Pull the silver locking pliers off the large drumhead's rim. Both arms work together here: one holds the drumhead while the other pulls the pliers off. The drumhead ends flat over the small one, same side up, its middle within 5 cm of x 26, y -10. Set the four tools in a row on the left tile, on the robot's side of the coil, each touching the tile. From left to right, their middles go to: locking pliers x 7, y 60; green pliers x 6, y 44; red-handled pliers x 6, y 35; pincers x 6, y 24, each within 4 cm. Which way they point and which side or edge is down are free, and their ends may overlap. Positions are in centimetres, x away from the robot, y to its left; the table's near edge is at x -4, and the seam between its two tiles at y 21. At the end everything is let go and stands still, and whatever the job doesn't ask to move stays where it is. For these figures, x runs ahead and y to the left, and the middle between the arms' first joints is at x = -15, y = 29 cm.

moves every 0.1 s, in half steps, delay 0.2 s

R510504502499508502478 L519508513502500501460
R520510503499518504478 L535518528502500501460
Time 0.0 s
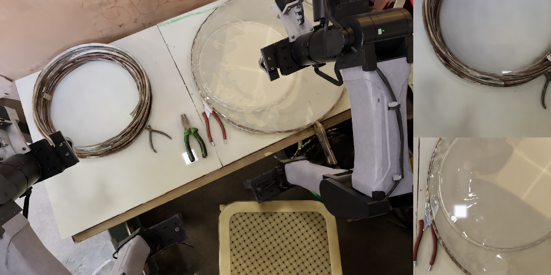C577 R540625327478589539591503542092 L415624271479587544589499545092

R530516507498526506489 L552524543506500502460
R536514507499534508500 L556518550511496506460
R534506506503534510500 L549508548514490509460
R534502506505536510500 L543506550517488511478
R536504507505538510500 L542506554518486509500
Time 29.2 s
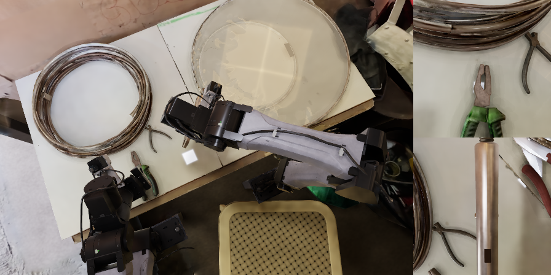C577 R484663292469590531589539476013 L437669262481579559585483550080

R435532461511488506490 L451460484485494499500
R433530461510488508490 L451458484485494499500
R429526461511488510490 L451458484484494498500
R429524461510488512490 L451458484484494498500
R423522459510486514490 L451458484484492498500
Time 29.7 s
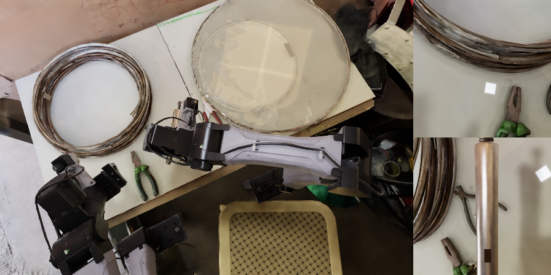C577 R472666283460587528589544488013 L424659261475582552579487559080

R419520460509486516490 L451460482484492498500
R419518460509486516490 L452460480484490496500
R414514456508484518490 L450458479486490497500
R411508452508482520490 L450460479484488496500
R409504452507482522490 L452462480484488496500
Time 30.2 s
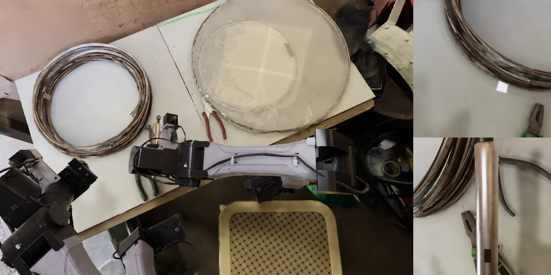C577 R459670274451584524586551499013 L410649260469585543573492568080

R408506449504480523490 L456466482484488496500
R407508445504480525490 L457470478482488498500
R409508441502478524490 L460474475482486498500
R406508438499478525490 L469482474482488498500
R403504434499478527490 L478490473484490496500
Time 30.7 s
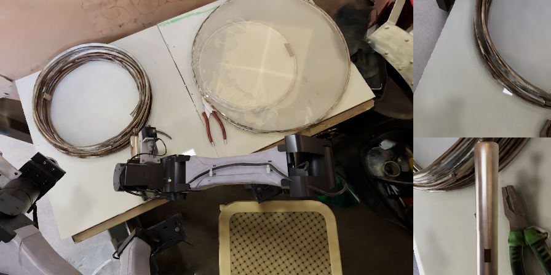C577 R445672265440578519580559510013 L398638260466586537567495574080

R405502435499478527490 L486496474484492496500
R405506435499478527490 L494502476486494497500
R405512435499478525490 L501506481488496498500
R413512442498480523490 L504510482489496496500
R424530453498484516490 L504508482490496498500
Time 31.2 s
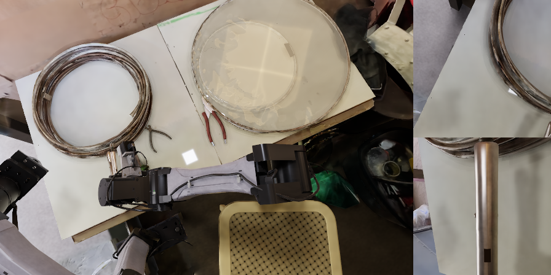C577 R429676254430571508571568519013 L394636259465588533565497576080

R435542463500488511490 L502508484490496498500
R449538471501492509490 L504508484490498498500
R460540477500494504490 L502506488492498497500
R467536479501494503490 L501504492
R465532481500496504490 L500502496
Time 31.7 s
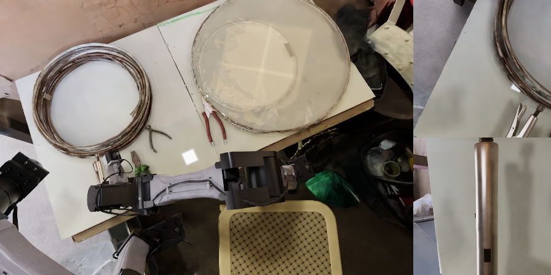C577 R422684250430571505570568522013 L394636257466589530564499577080

R473534481501496503490
R481534482
R483530483501496503490
R483520483
R483518483
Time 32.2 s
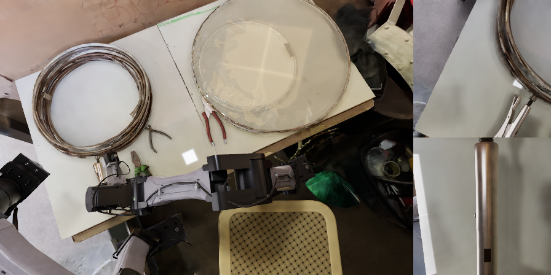C577 R420690250432573505572566523013 L394637257466590528563500577080

R483520483500496504490
R483524483
R485526484499496502490
R487522484
R487514484
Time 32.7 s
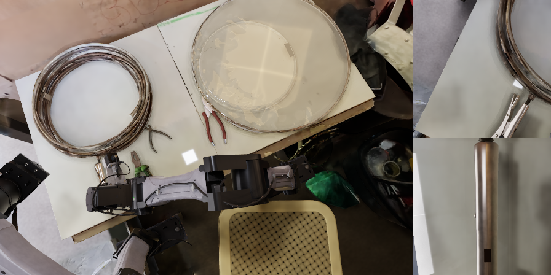C577 R419692250433574505573565523013 L394637257466590528563500577080

R488514485
R488514485
R488516485
R490516486
R492514486
R498514489
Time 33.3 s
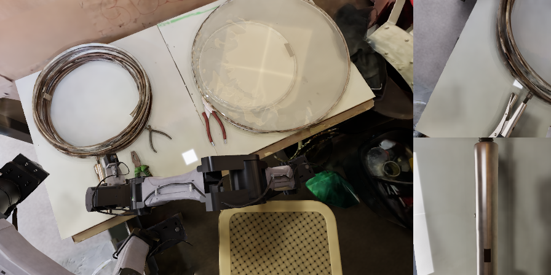C577 R418692249432573504571566524013 L394637257466590528563500577080

R501512492
R503512497
R506512500
R506510500
R506510500
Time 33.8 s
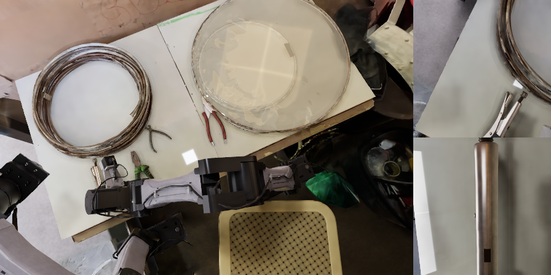C577 R417692248430571504570567525013 L394637257466590528563500577080

R506510500
R506510500
R506510500
R506510500
R506510500
R506510500
R506510500501502496514
R506510500501502496510
R506508500501500496508
R504496501
R499488502
R497486503
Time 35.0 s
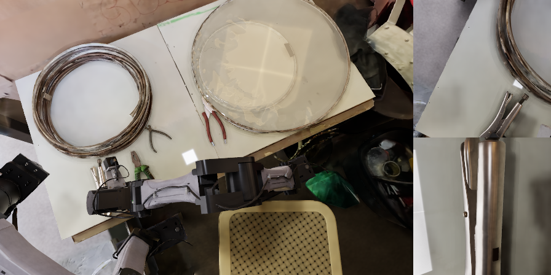C577 R418695248433574504572565525023 L394637257466590528563500577080

R497486503
R497486503
R508474501
R521462501
R532452499
R539440497
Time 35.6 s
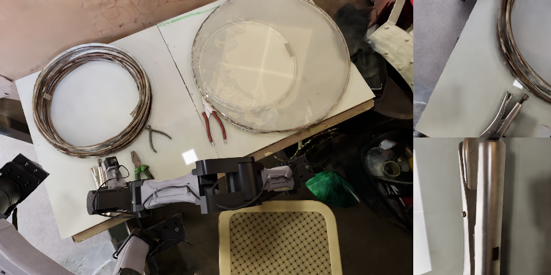C577 R419695248433574504572564525023 L394637257466590528563500577080

R536430496501500503500
R537436499501500498500
R541454504505498487500
R542464507506496479500
R538460506507494475500
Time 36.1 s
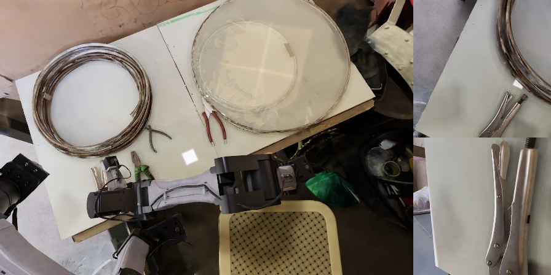C577 R423683247431572503571566526023 L394637257466590528563500577080

R531444503507492475500
R535436504509490476500
R540438506510488474500
R558450523515484469500
R569454538521480467500
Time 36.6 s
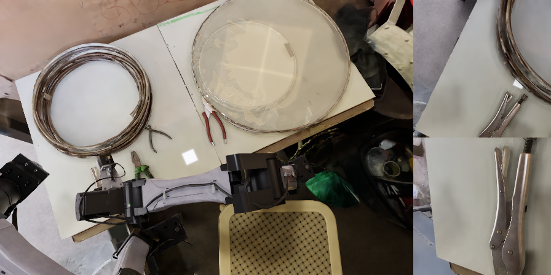C577 R425673247439579503576557530023 L394637257466590528563500577080

R580472559524480468513
R584486578527482474513
R580496583525484479508
R582512584527484480500
R578522582528484482500
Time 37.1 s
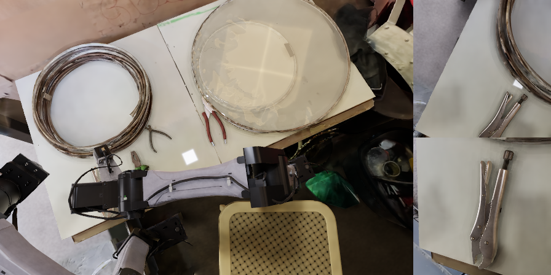C577 R434667255447585507579546541035 L394637257466590528563500577080

R573522580529484485500
R567514584530486488500
R558506585531486492500
R553502583529486496500
R556506585532486495500
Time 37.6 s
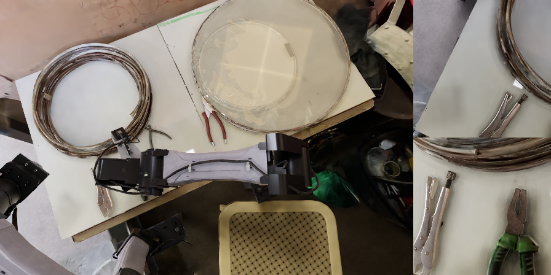C577 R446672269454588514579532553036 L394637257466590528563500577080

R556506586532486495500
R554506584530486494500
R550504578529486496500
R545504570527488495500
R538502559525488496500
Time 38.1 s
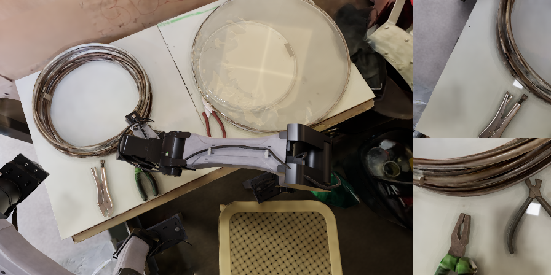C577 R457674285456587524575521562036 L394637257466590528563500577080

R533500550520490497500
R529500543518492496500
R522500532514494497500
R522500527514496497500
R522502527512496496500
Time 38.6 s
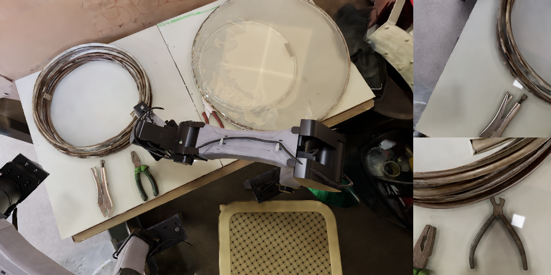C577 R461675291455585528572516567036 L394637257466590528563500577080

R526502529512498496500
R525500531511498498500
R526500529511498498500
R526500529511498498500
R521500523510498497500
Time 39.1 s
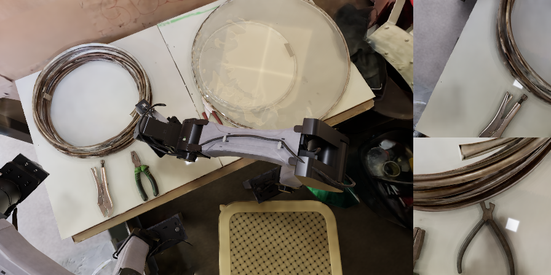C577 R463675294455584530571513569036 L394637257466590528563500577080

R517500517508500496500
R517500513507500498500
R515500512507500498500
R515500512507500498500
R515500512505502498500
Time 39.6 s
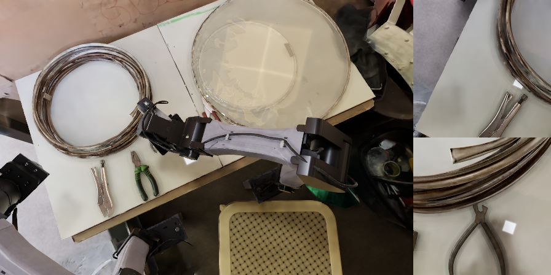C577 R463675295455584531570512570036 L394637257466590528563500577080

R513498511
R510498508
R507500505
R504504501
R502504501
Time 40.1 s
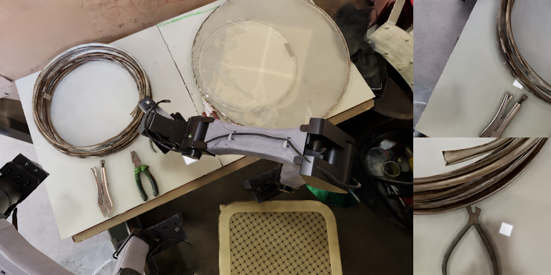C577 R465675297456583533571510570036 L394637257466590528563500577080

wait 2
R488520504500496496508
R474536507499492491508
R457558512497486486500
R441574517496484482500
R440556512496484488500
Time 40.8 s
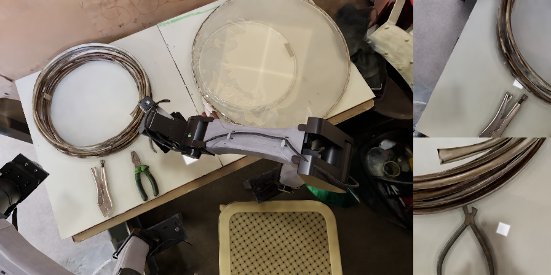C577 R463681298461586532569505572043 L394637257466590528563500577080

R442544506494484493500
R447540504493486495500
R454532502494488498500
R464534500492490497500
R470530495492492497500
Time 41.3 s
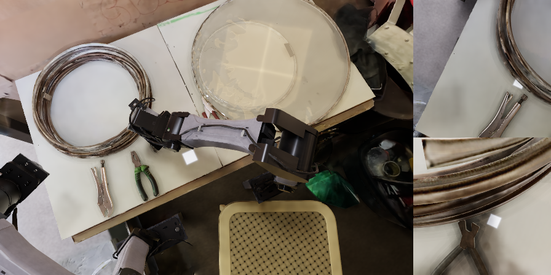C577 R457689301465589530565500576043 L394637257466590528563500577080

R469530497492494497500
R470534495493494495500
R476528495492496497500
R477528494492496497500
R479528492492496497500
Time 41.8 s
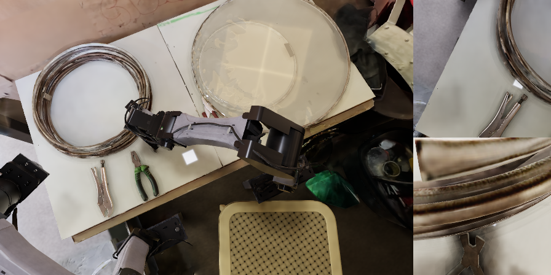C577 R455693302467590528564499577043 L394637257466590528563500577080

R479530494492496497500
R479532492491496497500
R479532492492496497500
R479530494492496497500
R481528493492496497500
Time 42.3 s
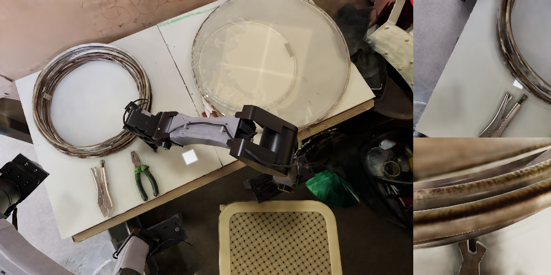C577 R454695302468591528563498577043 L394637257466590528563500577080

R486528493491496495500
R489528490491498495500
R491528490491498495500
R493528489491498495500
R493528489491498495500
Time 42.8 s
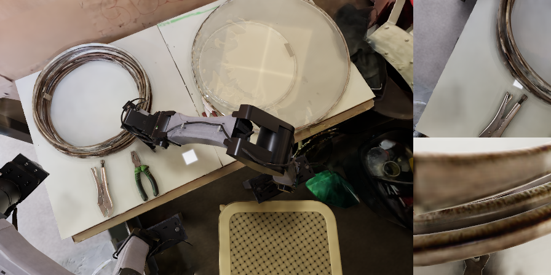C577 R453695302468590528563498577043 L394637257466590528563500577080

R498528489491498495500
R506524489494498493500
R510516491496500494500
R509512493498500495500
R509512493
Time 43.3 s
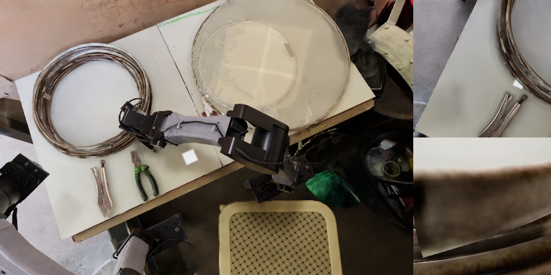C577 R451697302468591526563500578043 L394637257466590528563500577080

R508512495
R510512497
R507510498
R508510496
R508510496
R508510496
R507510498
R508510496
R508510496
R508510496
R507510498
R505506498
R503504499498500499500
R501504498498500499460
R501504498498500499460
R506504502501500496479
R508504501501502496488
R508504501501500496488
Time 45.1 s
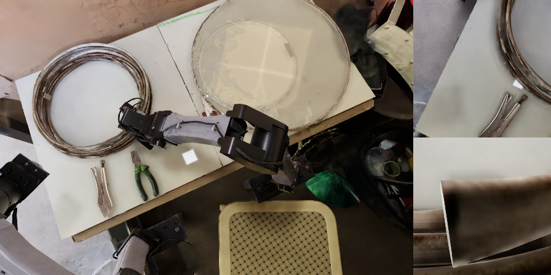C577 R450697301466591524562502579013 L394637257466590528563500577080

R508504501501502496488
R518496496
R529488490503502499490
R534464489502502505490
R540440489505502510490
R531416490507502515490
R517392495508502524490
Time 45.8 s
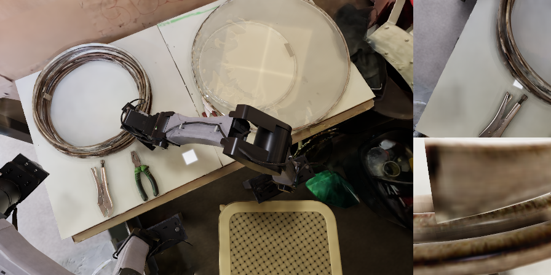C577 R454697300467591524562502579013 L394636257466590528563500577080

R497382501512502532490
R485378505512502536490
R480400508512502532490
R478422507509502527490
R478434507509502522490
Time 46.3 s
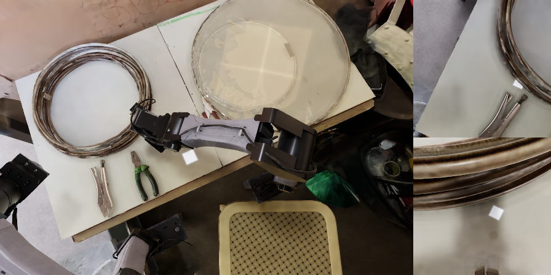C577 R459689298465590525562503579013 L394636257466590528563500577080

R480436508509502522490
R478436507509502522490
R478436507509502522490
R478438507509502522490
R480448508508502520490
R483466506505502515490
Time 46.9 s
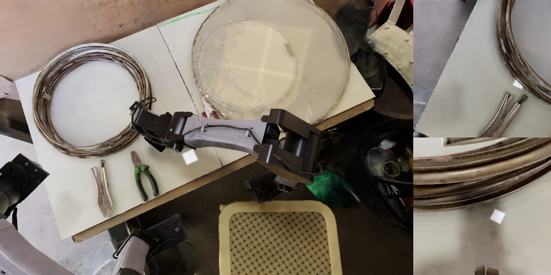C577 R458683298460588526562505578013 L394636257466590528563500577080

R490488505504502508490
R495500502
hold
hold
hold
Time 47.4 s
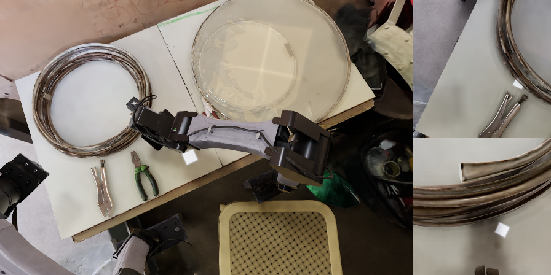C577 R457680299456585529562506578013 L394636257466590528563500577080

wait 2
R515500499497508501490
R532498501497516503490
R554492503495528507490
R568478506495536513490
R575470511496544518490
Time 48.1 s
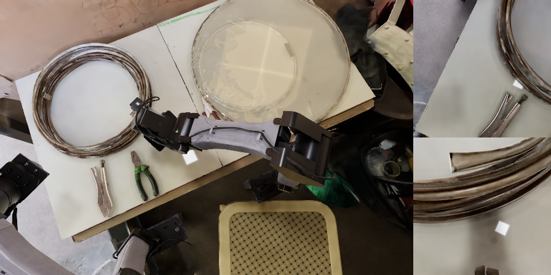C577 R461682298458586530567507574013 L394636257466590528563500577080

R578470514497550520490
R580480514496550518490
R582488513494550515490
R576514507494540504490
R572536501494532493490
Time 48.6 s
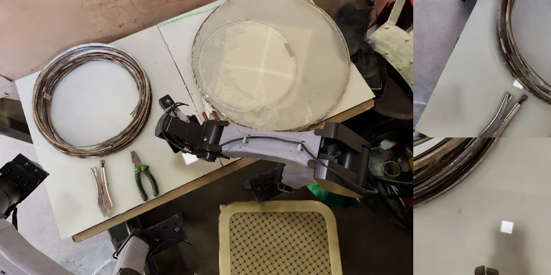C577 R478678297458582540583518552013 L394636257466590528563500577080

R566558494492520482490
R561566490492512476490
R550558493494508476490
R538552495496506477490
R530552498496504475490
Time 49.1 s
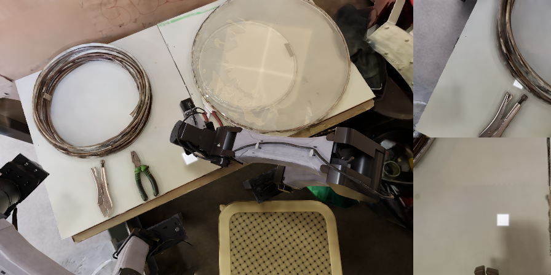C577 R486685296466585541589515543013 L394636257466590528563500577080

R526552499494502475490
R522552498494500475490
R520548497494500475490
R518546498494500476490
R515542499496500477490
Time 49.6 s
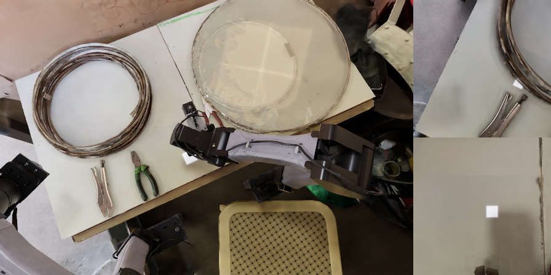C577 R489692296474588539590508542013 L394636257466590528563500577080

R511528500496500482490
R506514500499500487490
R504504501499500491522
R503502503499500491522
R503502503499500491517
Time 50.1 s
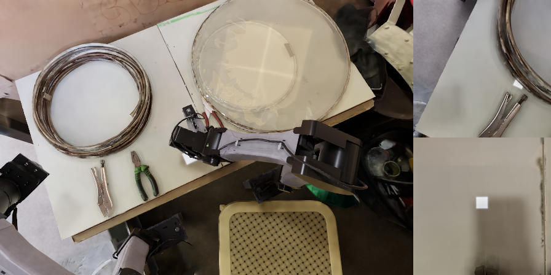C577 R490697295480591537591503542016 L394636257466590528563500577080

R504502501499500491500
R508506501499500491500
R513510499499500491500
R511490500500500500500
R506468500503500510500
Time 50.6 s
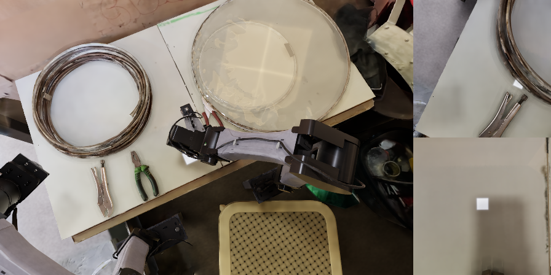C577 R489696296481591537591502542033 L394636257466590528563500577080

R502436501508500524500
R499408502510500536500
R515404501509504540500
R531414503505508538500
R561446503496514528495
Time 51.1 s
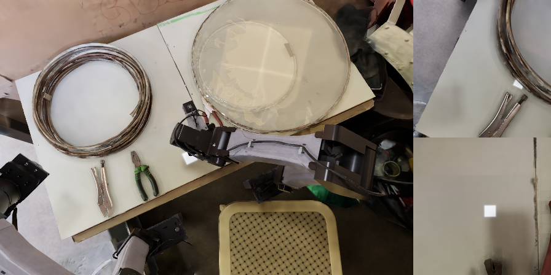C577 R489684296468585541590513542033 L394636257466590528563500577080

R577468505488520521495
R568490500484516513500
R560502492483512511500
R551506489482510508500
R547506489484508509500
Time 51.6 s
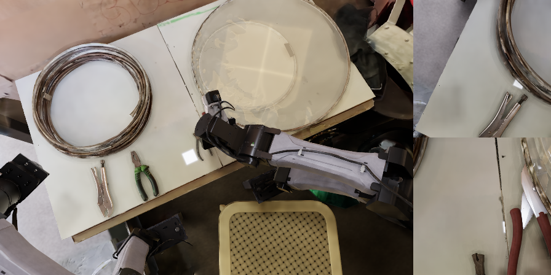C577 R500674299461580546591526531029 L394636257466590528563500577080

R538504490484506509500
R530508488486504510500
R524508486486502508500
R518508485488502509500
R517506487490502509500
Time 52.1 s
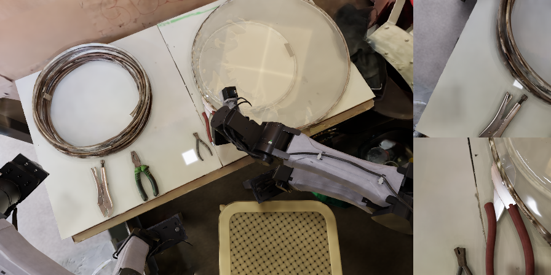C577 R508672300462582544592530523029 L394636257466590528563500577080

R517506489490502509500
R519506490490502509500
R512508490491500507500
R505510487493498508500
R499510487495496507500
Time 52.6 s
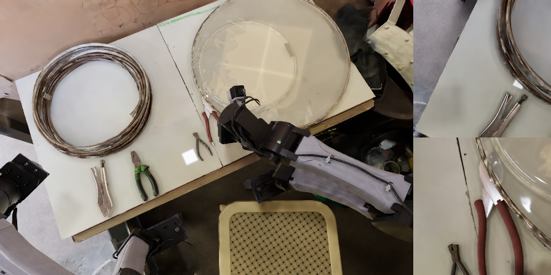C577 R512672300463582543593533518029 L394636257466590528563500577080

R498508489495496507500
R497506490495496507500
R497506490495496507500
R496506492497498508500
R495502496
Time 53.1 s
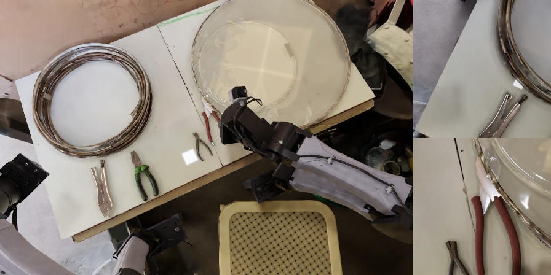C577 R512673299461583541592534518029 L394636257466590528563500577080

R494498500
R492494504
R494494504
R496494505
R497496503
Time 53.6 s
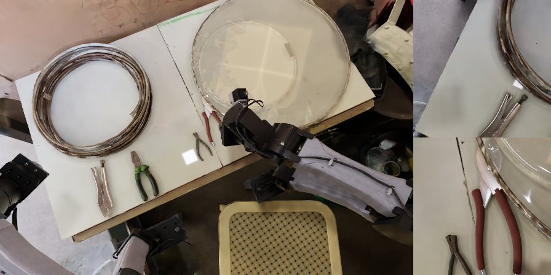C577 R512674298460583540592535519029 L394636257466590528563500577080

hold
hold
hold
hold
R496510505498500493500
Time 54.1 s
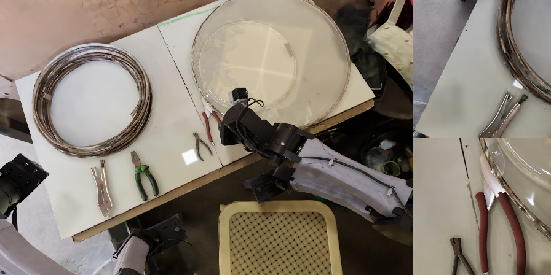C577 R511673298459582540591536518029 L394636257466590528563500577080

R491520507493498489500
R483532513490498481500
R475540516486498476500
R465534521486496476500
R459526525489496479500
R459526525488496481500
R461530524487494478500
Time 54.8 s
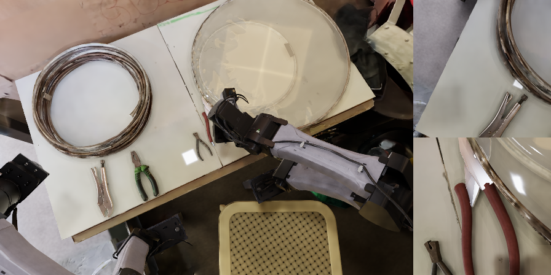C577 R508683300474592530596522515029 L394636257466590528563500577080

R466534522487494478500
R470534517487494478500
R479530509488494481500
R485526505489494483500
R496524500489494483500
